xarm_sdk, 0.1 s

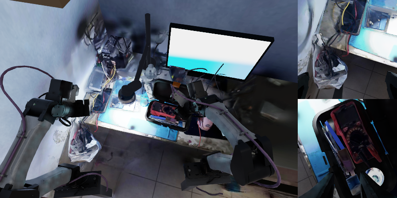R 268 -195 152, 34 40 -85, 70 -71 -6, 30. L 257 257 262, 48 -2 -88, 0 -100 2, 89. Camera -136 -35 937, 53 -3 -85, -8 -100 -2
right.set_servo_cartesian([268.1, -195.5, 152.4, -176.0, -31.5, 42.3])
right.set_gripper_position(285)
left.set_servo_cartesian([256.6, 256.9, 262.0, 178.5, -28.6, 1.0])
left.set_gripper_position(849)

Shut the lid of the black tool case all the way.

right.set_servo_cartesian([288.3, -191.7, 170.4, -175.9, -33.3, 19.2])
right.set_gripper_position(528)
left.set_servo_cartesian([256.6, 256.9, 261.8, 178.5, -28.5, 1.0])
left.set_gripper_position(850)
